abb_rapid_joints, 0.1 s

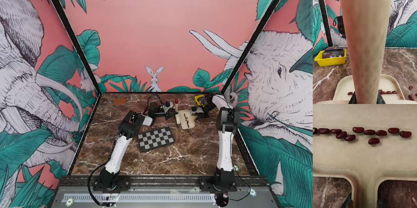R joints -6 146 125 -77 -29 -106, 463 -275 21, -8 49 -87, 99 13 -1, 25. L joints -29 143 86 56 55 1, 448 -99 114, 11 -99 -1, -99 -11 0, 20. Camera -119 53 874, 65 0 -76, 0 -100 0
T_ROB_R: MoveAbsJ [-6.2,146.0,124.7,-76.9,-28.9,-106.3], vmax, fine, tool0;
T_ROB_R: g_MoveTo 25.2;
T_ROB_L: MoveAbsJ [-29.0,143.2,86.2,56.5,55.2,0.8], vmax, fine, tool0;
T_ROB_L: g_MoveTo 20.3;

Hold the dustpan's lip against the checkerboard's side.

T_ROB_R: g_MoveTo 0.0;
T_ROB_L: MoveAbsJ [-31.5,146.7,89.4,47.8,52.6,2.9], vmax, fine, tool0;
T_ROB_L: g_MoveTo 0.0;
